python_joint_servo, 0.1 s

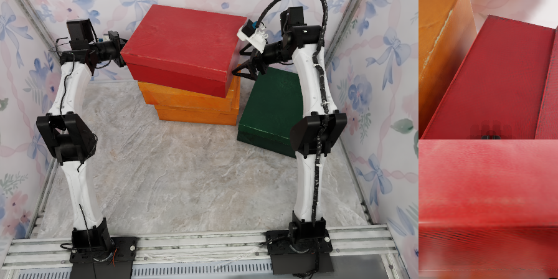R joints 3 132 152 -77 -53 -51, 498 -145 314, 29 81 -50, 94 -34 0, 93. L joints 3 136 138 -29 58 -79, 605 192 308, 52 -82 -24, 29 -9 95, 3. Camera -130 -29 858, 53 -1 -85, -4 -100 -1
right.servo_j([0.053, 2.302, 2.644, -1.340, -0.923, -0.886])
right.gripper.move(0.093)
left.servo_j([0.055, 2.368, 2.416, -0.499, 1.010, -1.376])
left.gripper.move(0.003)

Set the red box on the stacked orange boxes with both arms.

right.servo_j([0.098, 2.326, 2.622, -1.210, -1.038, -0.884])
right.gripper.move(0.094)
left.servo_j([0.009, 2.375, 2.399, -0.439, 1.075, -1.391])
left.gripper.move(0.002)
